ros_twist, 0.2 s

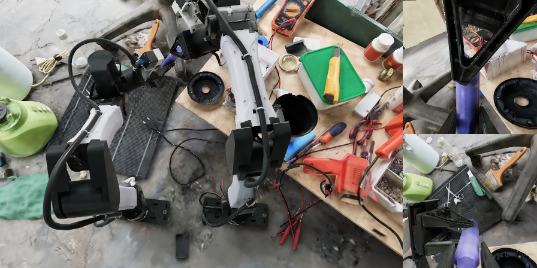R 393 28 268, 24 69 -68, 63 -65 -43, 27. L 389 58 222, 59 -80 -12, -78 -53 -34, 24. Camera -43 -43 842, 33 0 -94, 3 -100 1

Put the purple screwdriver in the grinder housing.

right_twist: {linear: {x: 0.000, y: 0.000, z: 0.000}, angular: {x: 0.00, y: 0.00, z: 0.00}}
right_gripper: {position: 0.019}
left_twist: {linear: {x: 0.000, y: 0.000, z: 0.000}, angular: {x: 0.00, y: 0.00, z: 0.00}}
left_gripper: {position: 0.052}
